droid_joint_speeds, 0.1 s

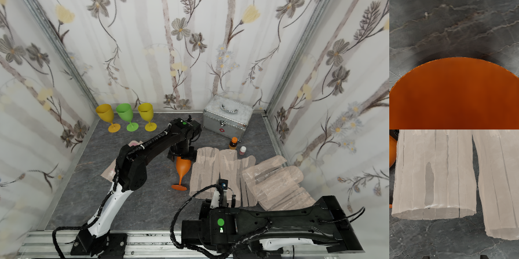R joints 90 68 54 -76 42 102, 112 -136 167, 66 -3 -75, -16 -98 -10, 36. L joints -42 144 134 -84 5 -33, 339 -8 57, -12 1 -99, -15 -99 0, 93. Camera -55 -62 797, 63 -1 -78, -1 -100 0

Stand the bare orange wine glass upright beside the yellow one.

[-0.03, 0.05, 0.12, 0.00, 0.01, -0.08, 0.61, 0.01, -0.04, -0.17, 0.11, 0.00, 0.01, 0.00]
